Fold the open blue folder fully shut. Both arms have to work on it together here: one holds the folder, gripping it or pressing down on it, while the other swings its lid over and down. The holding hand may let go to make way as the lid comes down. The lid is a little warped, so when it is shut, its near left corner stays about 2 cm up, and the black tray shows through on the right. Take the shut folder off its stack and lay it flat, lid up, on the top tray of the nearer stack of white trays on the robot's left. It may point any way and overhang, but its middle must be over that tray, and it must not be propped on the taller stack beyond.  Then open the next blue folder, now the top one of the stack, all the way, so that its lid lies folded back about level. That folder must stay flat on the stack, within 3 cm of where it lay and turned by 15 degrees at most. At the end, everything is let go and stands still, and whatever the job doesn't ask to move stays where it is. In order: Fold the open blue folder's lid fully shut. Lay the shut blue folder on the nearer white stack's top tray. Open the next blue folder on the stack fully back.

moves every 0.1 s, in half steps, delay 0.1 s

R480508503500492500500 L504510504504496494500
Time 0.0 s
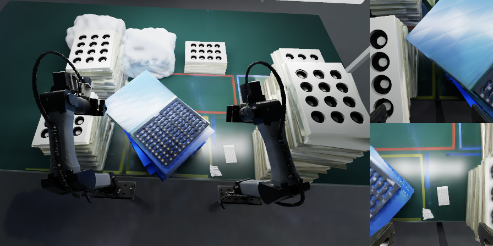C561 R564674356504588548600499494093 L407672360501588547600499500093

R462518506500486500500 L508522508507492490500
R436530506500476500500 L515534511511488483500
R422536505500472502500 L521532517519486477500
R430530506502474502500 L519520521523486479500
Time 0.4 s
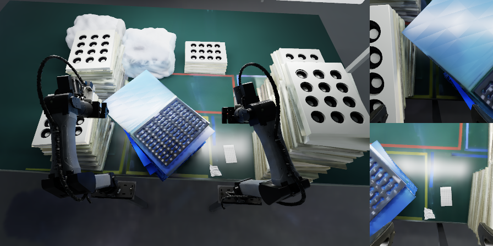C561 R558677356500588547600499502093 L408678359503589545600495504093

R428528506504474504500 L522518527527486476500
R424530505504472504500 L522518531529486474500
R416534503502468502500 L524524531528484472500
R412536503504468502500 L524524531528484472500
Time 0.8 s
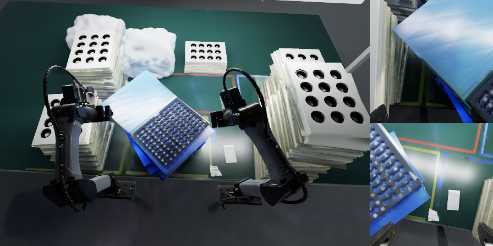C561 R547683356493588547599499516093 L411686360508586551598484510093

R412536503504468504500 L524522535528484472500
R412540501502468504500 L522520535530484472500
R412538501504468504500 L524520535530484472500
R408538501504466504500 L524520535530484472500
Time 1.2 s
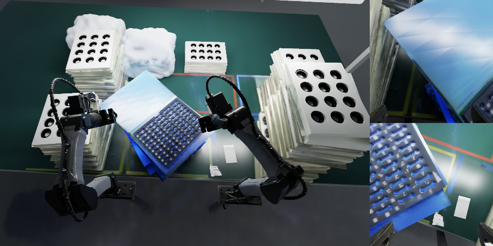C561 R534689356486588546595499532093 L413695361513580558594472518093

R410538499504466504500 L526516535530486472500
R408538499504466504500 L524516535532486470500
R408538499504466506500 L524516535532486470500
R412536497504468506500 L524514533532486472500
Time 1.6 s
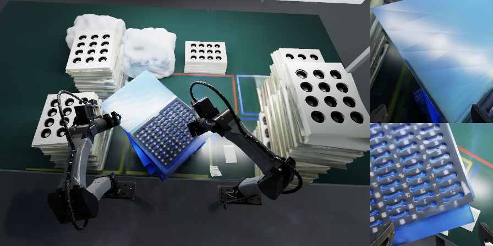C561 R520695356478587544588499547093 L416704363517574566588459524093

R414538495504468506500 L522508533530488472500
R411540493504468504500 L520502533531488474500
R421536493504470504500 L516496531529490478500
R429544492502474504500 L516492527527492480500
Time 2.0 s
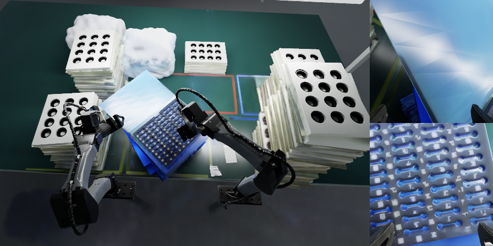C561 R507702356471586541580499560093 L419711365519566572580447527093

R441548491502476504500 L513486523525494482500
R449544491502480504500 L513482521523496487500
R464544494502486504500 L511478517519500491500
R476536495502490504500 L509476515516502495500
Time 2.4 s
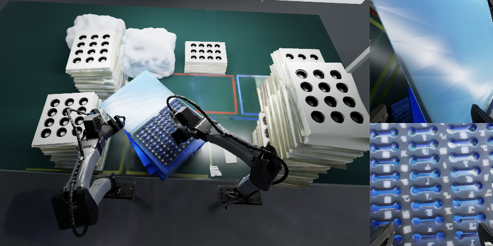C561 R500709355466586539574499567093 L420714366520561577575440528093

R486532497500494504500 L507476514514502497500
R488528497500494504500 L507480510512502497500
R488526497500494502500 L508482508510502497500
R490526495 L508484506510504497500
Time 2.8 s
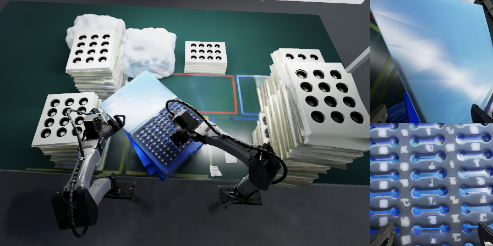C561 R499714355465585539573499568093 L420713367520558579574438526093

R490518495 L506486506508504498500
R496524492 L504490504
R499530488 L502496502
R501536486496496498500
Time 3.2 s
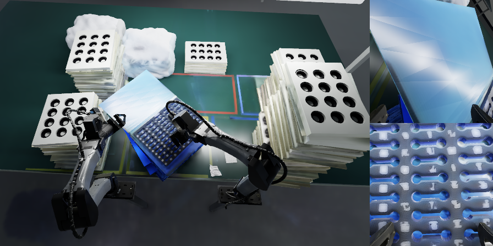C561 R498714355463584540573499568093 L421711368522555581574436523093

R505536486494496496500
R505534486494496494500
R505534484492496492500
R507534484491496490500
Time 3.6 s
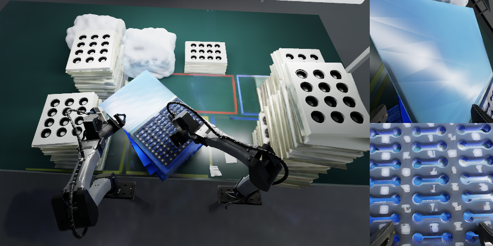C561 R497714355461582542573500569093 L421711368523554581574436522093

R507534484491496490500
R507534484491496490500
R507534484491496490500
R507534484491496490500
R513534483491496490500 L500524502498500498500
R517534481491496490500 L502546502498500496500
R521534481491496490500 L507558510497502490500
R527534480491496490500 L509552517501502488500
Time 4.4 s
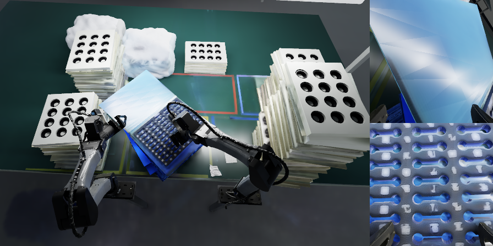C561 R497714355460582542573500569093 L422716367524556580573436523093

R529534478489496491500 L516516535509502481500
R531534476489496489500 L521488549515502477500
R529532474489496487500 L525466555518504473500
R527532476489496487500 L525460553518504471500
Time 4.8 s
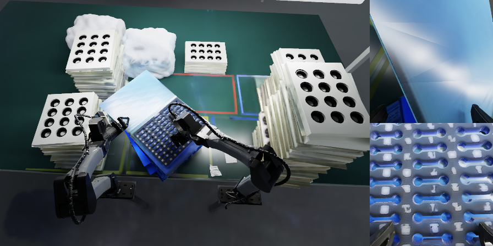C561 R497714355458580543573501569093 L424723370529554579567430524093

R527532476489496487500 L521446545518504469500
R527532476489496485500 L514434539518504467500
R527532476489496485500 L508418534518504463500
R527532476489496485500 L508400532522508461500
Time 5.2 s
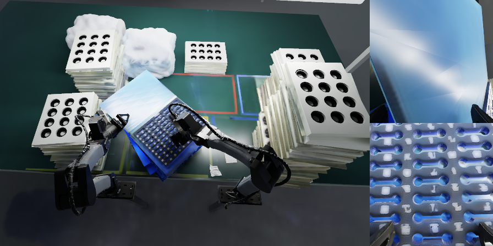C561 R497714356458580543573501569093 L425721374534549580555421525093

R527532476489496485500 L504380532525512456500
R527532476487496485500 L502360534529514456500
R527530476487496485500 L496342538533520456500
R527532476487496485500 L486360529525520456500
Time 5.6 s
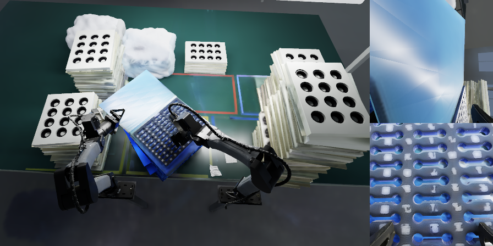C561 R497714356458580543572501569093 L423711377542537583537410522093

R527532476487496485500 L489408515514516469500
R527530476489498485500 L487414517510518473500
R525530476489498485500 L485408517511518475500
R525530476489498485500 L479406519511518475500
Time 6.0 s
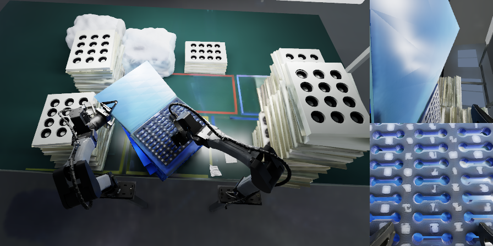C561 R497714356457580543572501570093 L420698379552524582522404514093

R527530476489498485500 L481402515509518477500
R527530478489498485500 L485404509507520478500
R527532478487498485500 L486404505505520480500
R527530478487498485500 L496404494503522482500
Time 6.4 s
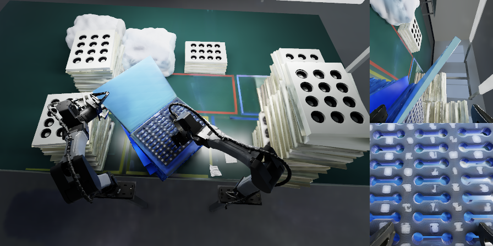C561 R497714356457580543572501570093 L415684382559514580513401508093

R525530476487498485500 L507406484501524482500
R525530476489498485500 L515406477499524482500
R525530476489498485500 L511436481497518486500
R525530476489498485500 L524440471497518490500
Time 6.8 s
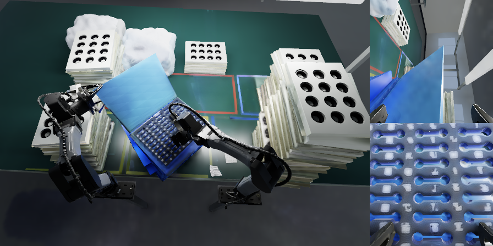C561 R497714355457580543572501570093 L415670381566507574506400504093

R525530478489498485500 L536440458498520492500
R527530478489500485500 L545426447500522492500
R527530478489500485500 L537434456502518494500
R527530478489500485500 L543444453500518496500
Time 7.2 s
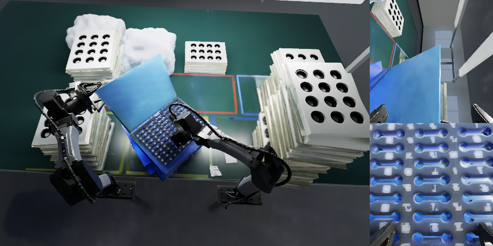C561 R497714355457580543572501570093 L419662376572505569504400503093

R527530478489500485500 L551454449498518496500
R527530478489500485500 L563452440500522496500
R527530478489500485500 L553460449502518498500
R527530478489500485500 L553464447502518500500
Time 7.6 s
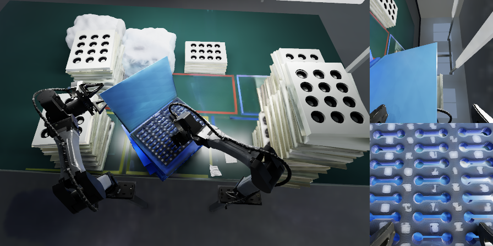C561 R497714355457580543572501570093 L426655369577503564503400501093

R527530478489500485500 L555474447500518498500
R527530478489500485500 L566474438500522500500
R527530480489500485500 L553478449500518500500
R525512480489500485500 L553488447500518500500
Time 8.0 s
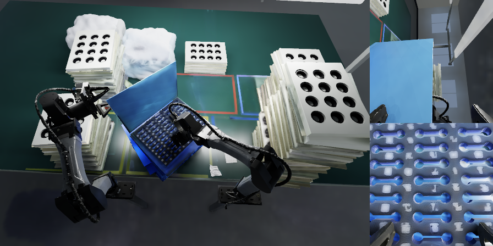C561 R497714355457580543572501570093 L434651360582502557504400498093

R523492483489500485500 L555496447500518502500
R521478483489500485500 L563498440502520504500
R538466506491500488500 L557508443500518504500
R550456531496500492500 L545516453498514502500
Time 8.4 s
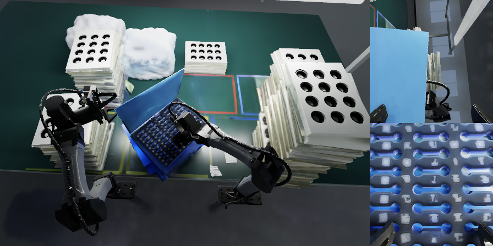C561 R500714353462584538571500570093 L443648351587502548505400495093

R551448547 L536522468494510502500
R552448559502500504500 L529524476494508502500
R544448562506498508500 L523520483496504502500
R546452567507496510500 L521522485496504502500
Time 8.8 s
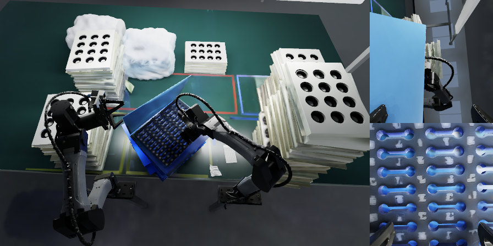C561 R513713358470589533572499569093 L450650345591502541506400494093

R523456553509496512500 L514518491
R519456557511494511500 L512514493
R524456563511494511500 L512516493496500502500
R535454578513494511500 L515518491496502502500
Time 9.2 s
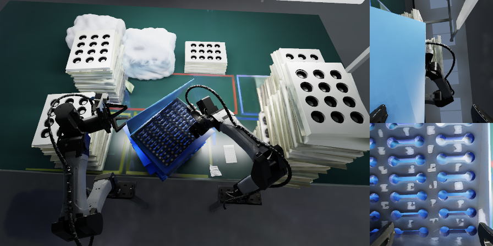C561 R522713363471591530572500569093 L452651342592503539506400493093

R524456569513498511500 L512514495
R522458567513496509500 L512516495496500504500
R522458571513494509500 L512518493
R533458584513494509500 L515520489498502504500
